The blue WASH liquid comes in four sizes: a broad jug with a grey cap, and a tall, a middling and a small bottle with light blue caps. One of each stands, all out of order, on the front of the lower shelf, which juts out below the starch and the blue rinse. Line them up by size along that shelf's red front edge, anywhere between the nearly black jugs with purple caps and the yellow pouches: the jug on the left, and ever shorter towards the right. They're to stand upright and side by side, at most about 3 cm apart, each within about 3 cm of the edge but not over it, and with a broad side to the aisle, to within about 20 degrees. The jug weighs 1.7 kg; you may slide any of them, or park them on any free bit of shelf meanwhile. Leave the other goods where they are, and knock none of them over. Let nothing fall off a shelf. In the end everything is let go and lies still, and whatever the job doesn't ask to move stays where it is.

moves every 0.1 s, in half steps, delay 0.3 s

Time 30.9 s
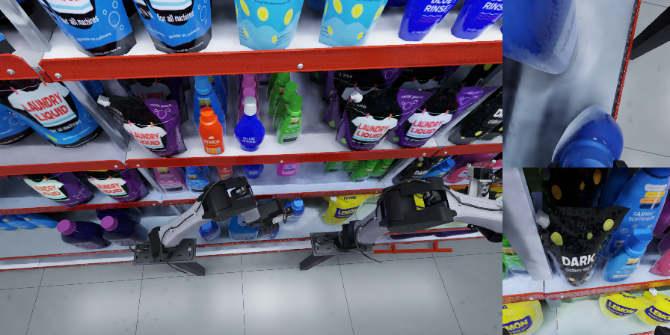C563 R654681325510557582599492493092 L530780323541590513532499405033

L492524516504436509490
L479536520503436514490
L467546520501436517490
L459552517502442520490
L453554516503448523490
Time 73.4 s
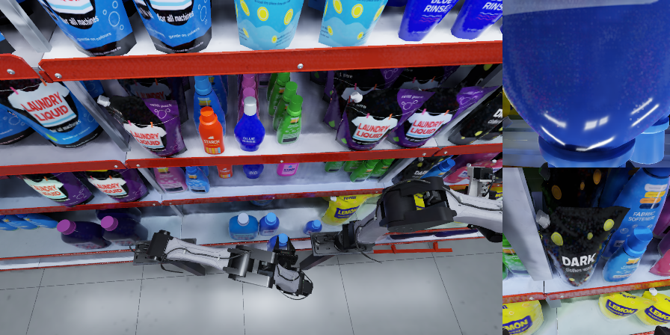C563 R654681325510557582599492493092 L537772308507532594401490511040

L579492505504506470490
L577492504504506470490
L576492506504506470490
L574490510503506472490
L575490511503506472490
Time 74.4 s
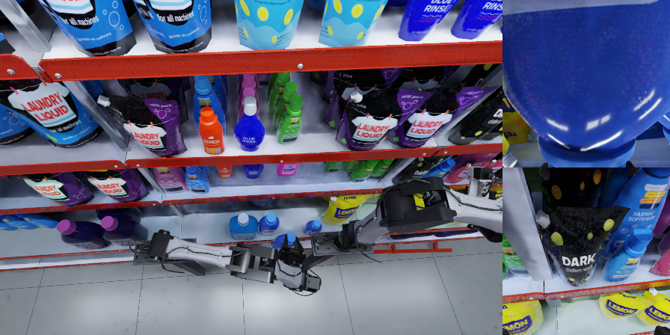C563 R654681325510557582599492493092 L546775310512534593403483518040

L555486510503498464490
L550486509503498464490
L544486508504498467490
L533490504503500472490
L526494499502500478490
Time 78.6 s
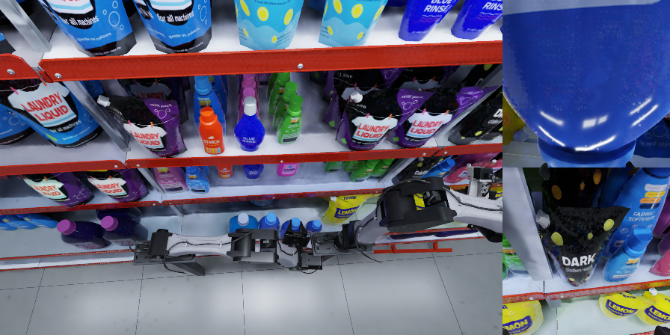C563 R654681325510557582599492493092 L551774326513532594401495516040

L494540517497498501490
L491540518496498502530
L489540519496498502530
L489540519496498502526
L488544516495498504500
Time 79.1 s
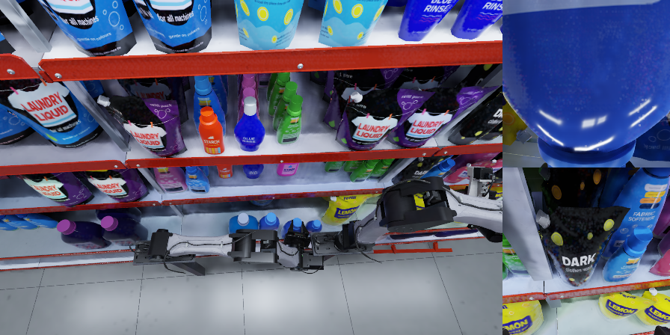C563 R654681325510557582599492493092 L553774326514532594401496516043

L488546516494498506500
L488548516492498505500
L482548515493500508500
L482526499494500506500
L492494479497502501500
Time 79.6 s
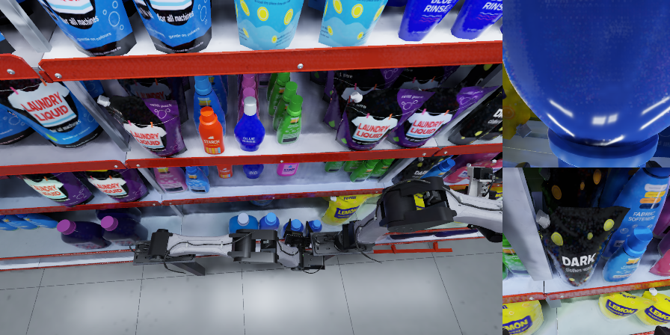C563 R654681325510557582599492493092 L554774327514530594401499515069

L488478451497506498500
L479474434494510499500
L473460413488514500500
L477446402482516499500
L486446419483512497500
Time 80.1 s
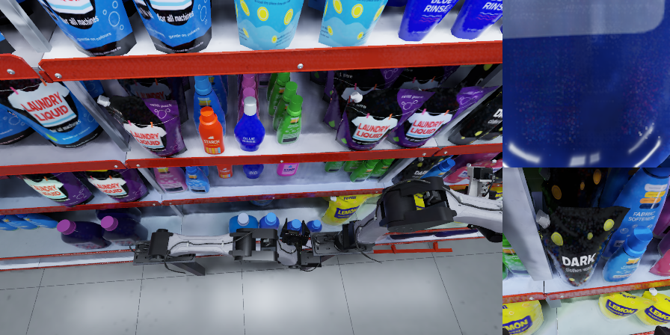C563 R654681325510557582599492493092 L548779327512531594401496514069

L475442429476504497500
L460442438471496499500
L452442448471494501500
L450434444467490504500
L445432441465490504500
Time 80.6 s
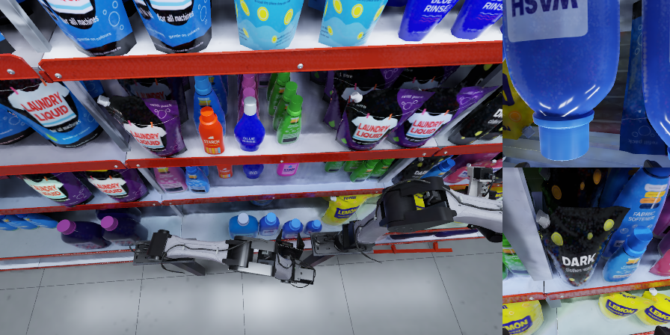C563 R654681325510557582599492493092 L542774313518539590402496521070

L441424436461490507500
L442416430460490508500
L454406425454488510500
L462400421452486510500
L466400425451486512500
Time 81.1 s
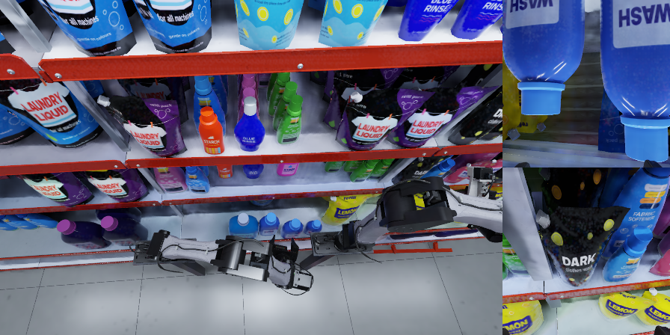C563 R654681325510557582599492493092 L534764305513556582401500516070

L470400426452484513500
L478400424451486512500
L478398424452486510500
L475404429456488511500
L472410434461488511500
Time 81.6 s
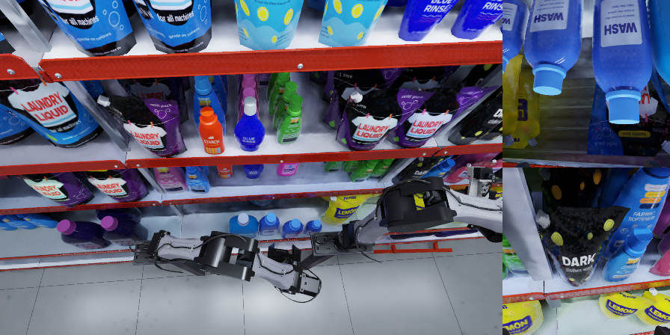C563 R654681325510557582599492493092 L534749294507576565400502508070

L470432449472492511500
L466450463482494510500
L467460473488496509500
L472460476490498505500
L477460477491498504500
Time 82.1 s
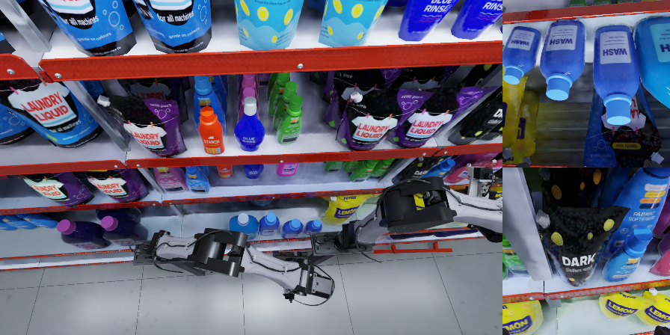C563 R654681325510557582599492493092 L534740287502586551400500503070

L478460478492498502500
L484462481495498501500
L487474487
L489490496
L495502501
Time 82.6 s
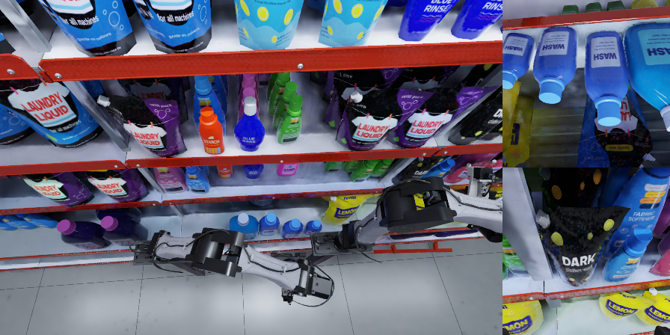C563 R654681325510557582599492493092 L532737285500588548400499502070

hold
hold
L503502502
L503502502
L503502502
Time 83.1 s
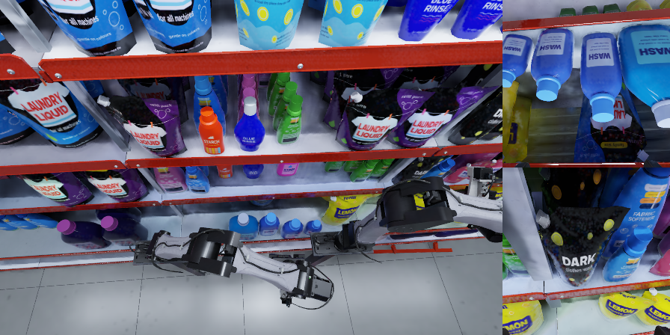C563 R654681325510557582599492493092 L531735284499588547400498501070

hold
hold
hold
hold
L502504501
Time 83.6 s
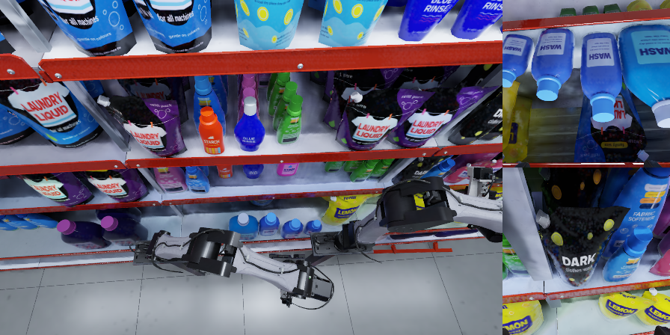C563 R654681325510557582599492493092 L531735284499588547400498501070

L500504500
L500504500
L499504502
L499504502
L499504502
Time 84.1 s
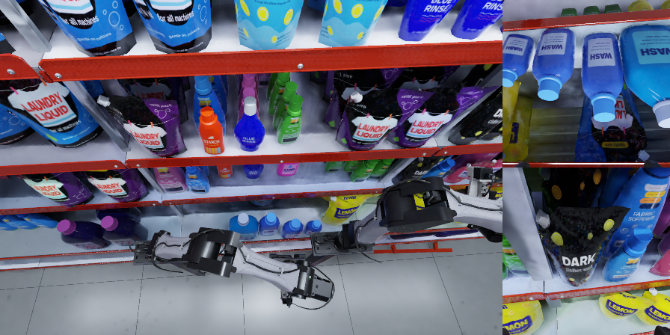C563 R654681325510557582599492493092 L531735284499588547400499501070

L499504502
L499504502
L499504502
L499504502
L499504502
done
